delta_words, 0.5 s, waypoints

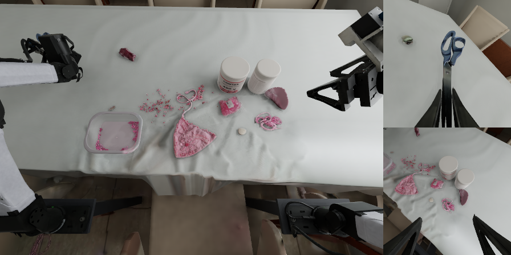R 300 294 225, -38 78 49, 80 1 60, 88. L -544 502 523, -59 43 68, 54 -43 73, 17. Camera 554, -1 93 37, 100 1 0

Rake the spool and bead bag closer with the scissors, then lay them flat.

R tipaway 0 open 1 L right 25 up 13 near 16 tipnear 15 cw 17 tipleft 12 close 17
